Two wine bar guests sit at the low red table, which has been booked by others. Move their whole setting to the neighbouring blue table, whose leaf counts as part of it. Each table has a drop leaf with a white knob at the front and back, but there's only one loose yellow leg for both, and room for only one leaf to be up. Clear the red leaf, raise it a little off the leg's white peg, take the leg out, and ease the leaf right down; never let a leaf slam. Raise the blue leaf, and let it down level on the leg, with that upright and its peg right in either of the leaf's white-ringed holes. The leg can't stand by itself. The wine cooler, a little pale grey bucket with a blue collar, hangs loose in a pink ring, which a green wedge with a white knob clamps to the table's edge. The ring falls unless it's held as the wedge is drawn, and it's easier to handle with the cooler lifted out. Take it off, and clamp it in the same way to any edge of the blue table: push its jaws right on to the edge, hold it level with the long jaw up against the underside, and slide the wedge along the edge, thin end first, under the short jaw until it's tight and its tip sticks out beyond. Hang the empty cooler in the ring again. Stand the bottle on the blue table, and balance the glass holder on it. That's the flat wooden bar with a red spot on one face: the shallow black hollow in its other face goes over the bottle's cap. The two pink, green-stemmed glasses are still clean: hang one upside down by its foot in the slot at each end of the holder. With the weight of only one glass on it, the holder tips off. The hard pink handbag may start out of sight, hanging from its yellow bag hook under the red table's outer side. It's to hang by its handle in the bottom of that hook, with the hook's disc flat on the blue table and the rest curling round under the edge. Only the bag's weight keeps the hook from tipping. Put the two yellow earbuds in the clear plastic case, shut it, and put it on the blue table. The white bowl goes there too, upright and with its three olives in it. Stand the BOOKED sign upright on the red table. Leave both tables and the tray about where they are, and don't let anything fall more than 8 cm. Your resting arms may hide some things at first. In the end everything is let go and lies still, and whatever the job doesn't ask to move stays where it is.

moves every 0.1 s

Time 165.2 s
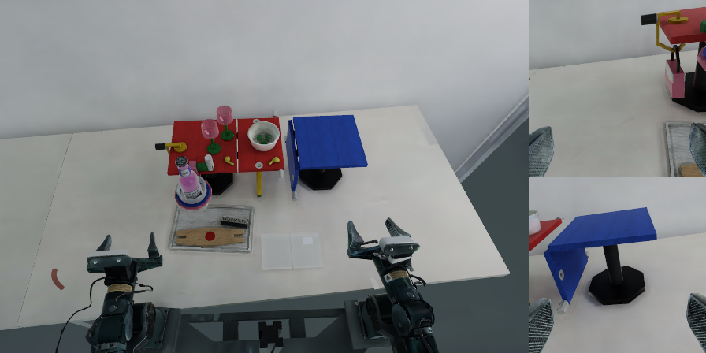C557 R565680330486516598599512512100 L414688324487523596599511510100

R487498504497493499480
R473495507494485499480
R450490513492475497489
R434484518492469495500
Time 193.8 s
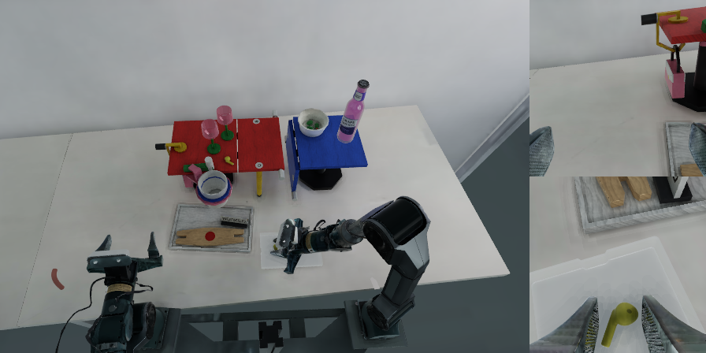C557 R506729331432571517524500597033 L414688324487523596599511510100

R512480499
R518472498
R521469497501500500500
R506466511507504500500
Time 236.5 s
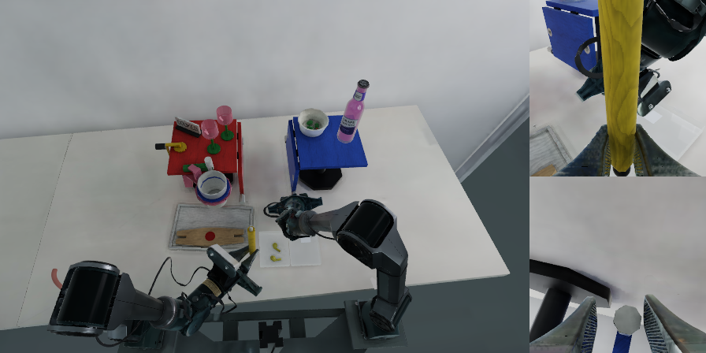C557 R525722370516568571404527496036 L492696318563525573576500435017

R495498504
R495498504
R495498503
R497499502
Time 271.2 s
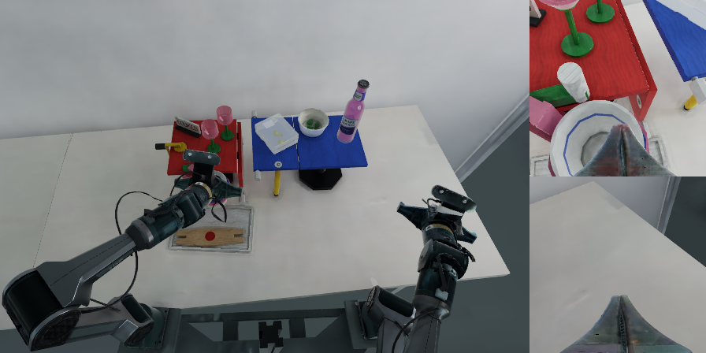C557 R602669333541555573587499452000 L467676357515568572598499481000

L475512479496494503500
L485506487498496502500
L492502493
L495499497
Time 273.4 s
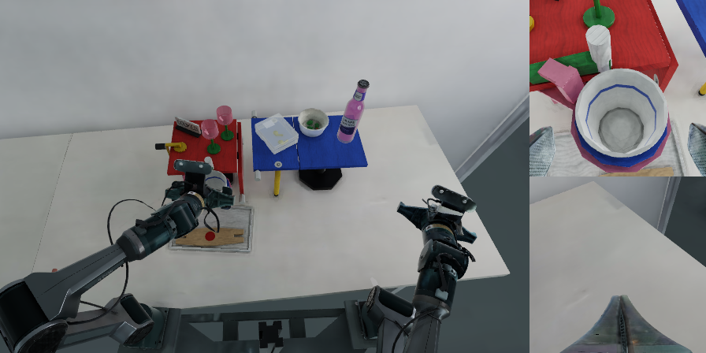C557 R602669333541555573587499452000 L462678352510570570599501485098

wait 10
L502505508
L504511515500500499500
L505515519
L506517521
L505515518
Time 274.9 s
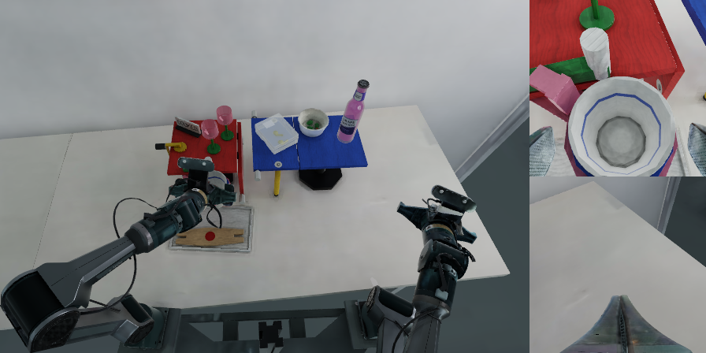C557 R602669333541555573587499452000 L463682357510570570599501486098

L505514515
L504509510
L503506506
L502504503
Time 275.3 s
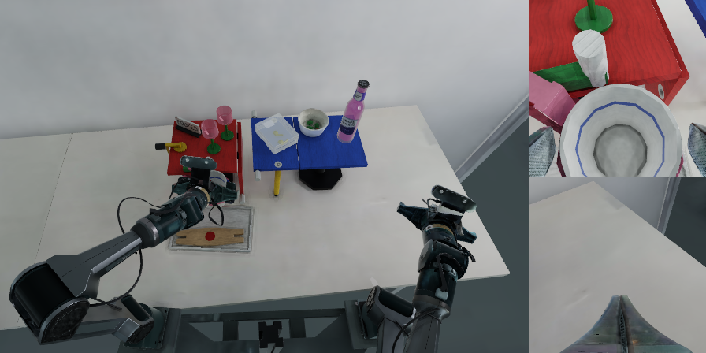C557 R602669333541555573587499452000 L464684359510570571599500485098

L502503503
L501503503
L501503502
L501502502
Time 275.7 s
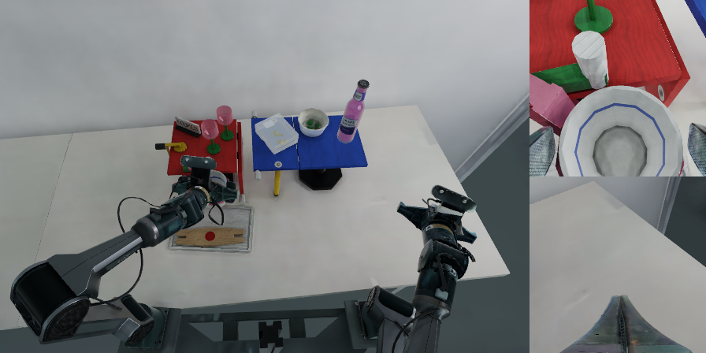C557 R602669333541555573587499452000 L464684360511570571599500485098

L501502501
hold
hold
hold
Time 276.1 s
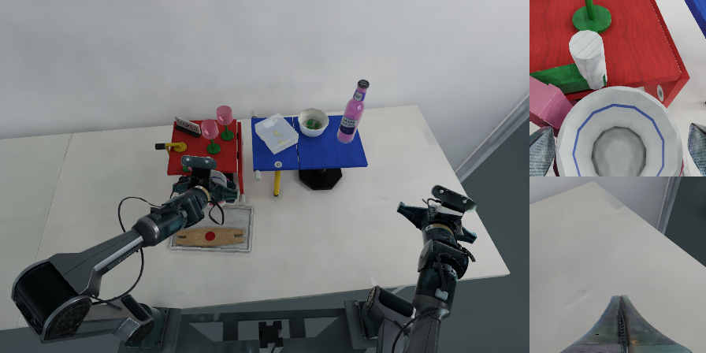C557 R602669333541555573587499452000 L464685360511570570599500485098

L500500500500500500468
L500500500500500500468
L500500500500500500481
L500500499500500500488
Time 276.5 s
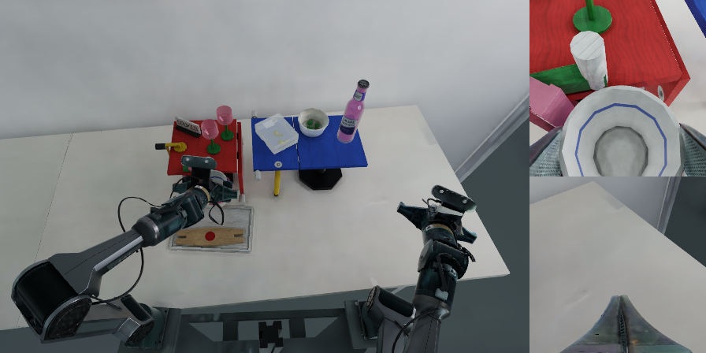C557 R602669333541555573587499452000 L464684360511570571599500485080

L500500499500500500488
L500500499500500500488
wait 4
L499492498504500501490
L499483496508500501490
L499476494510499501490
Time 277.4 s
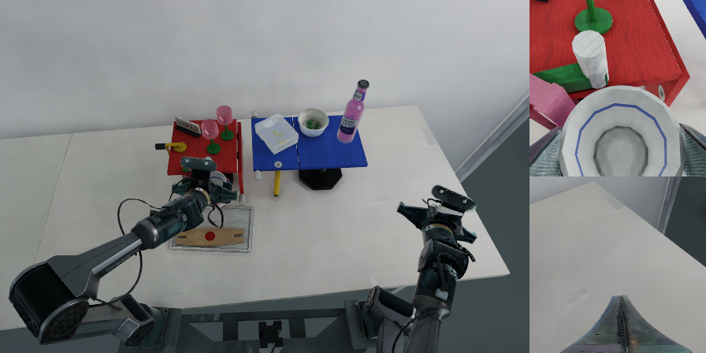C557 R602669333541555573587499452000 L464683359510568573599502485080

L499469494512499501490
L500467494512499501490
L500467494511499501490
L499467494507499501490
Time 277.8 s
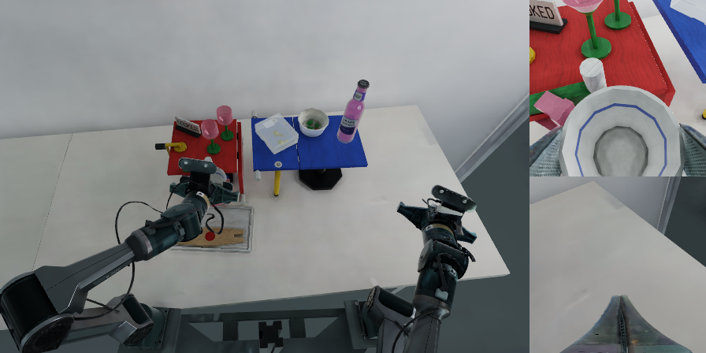C557 R602669333541555573587499452000 L464675357510560580599505485080

L499467495504499500490
L499464496
L500463496
L504463494502501498490
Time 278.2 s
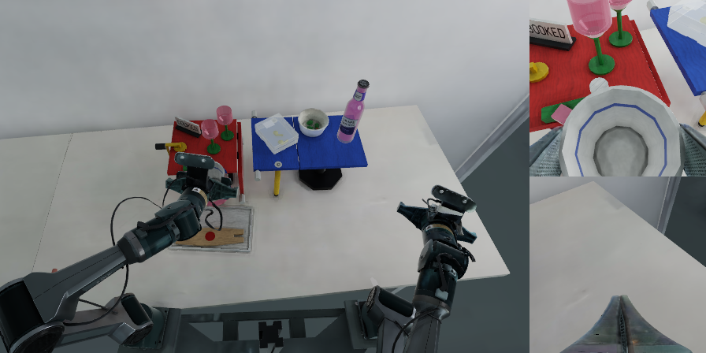C557 R602669333541555573587499452000 L464667356508558581599506486080

L507462493502503498490
L522467488505509494490
L536471485507514491490
L554485479508521489490
